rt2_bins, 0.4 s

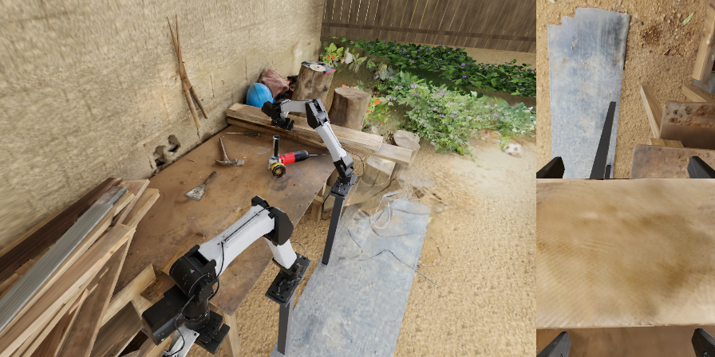R 473 -535 125, 3 -72 -69, -100 -3 -2, 93. L 68 678 208, -1 13 -99, 100 10 0, 92. Camera -208 813 929, 40 -66 -63, -86 -51 0

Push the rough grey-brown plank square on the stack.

0 128 128 128 128 129 117 2 128 128 128 128 128 128 6
